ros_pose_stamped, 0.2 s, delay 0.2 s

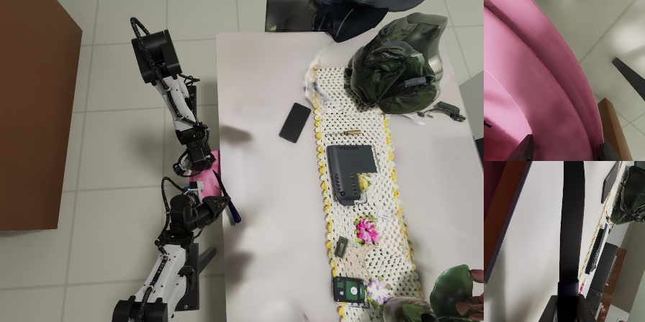R 148 -70 65, 76 44 -48, 35 34 87, 17. L 61 98 -52, 5 -19 -98, -61 78 -18, 51. Camera 197 -149 897, 2 25 -97, 100 -6 0
right_pose: {position: {x: 0.1484, y: -0.0701, z: 0.0652}, orientation: {x: 0.386, y: 0.768, z: 0.427, w: 0.280}}
right_gripper: {position: 0.0170}
left_pose: {position: {x: 0.0606, y: 0.0979, z: -0.0515}, orientation: {x: 0.321, y: -0.942, z: 0.097, w: 0.004}}
left_gripper: {position: 0.0507}

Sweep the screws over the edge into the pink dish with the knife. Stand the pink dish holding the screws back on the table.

right_pose: {position: {x: 0.1487, y: -0.0680, z: 0.0707}, orientation: {x: 0.392, y: 0.761, z: 0.433, w: 0.282}}
right_gripper: {position: 0.0000}
left_pose: {position: {x: 0.0607, y: 0.0981, z: -0.0515}, orientation: {x: 0.321, y: -0.942, z: 0.097, w: 0.003}}
left_gripper: {position: 0.0127}
